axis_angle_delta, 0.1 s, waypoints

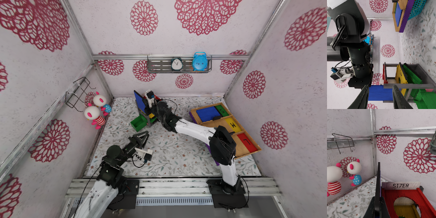R 423 179 302, 72 69 0, 69 -72 0, 6. L 223 154 238, 74 -68 0, 0 0 -100, 39. Camera -61 61 800, 64 0 -77, -1 -100 0

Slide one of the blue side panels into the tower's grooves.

right position: 0.4 0.4 -3.0; rotation: -0.73 0.69 0.00 2.6; gripper: 0.2
left position: 0.0 -0.1 0.0; rotation: 0.21 0.63 -0.74 0.9; gripper: 4.0
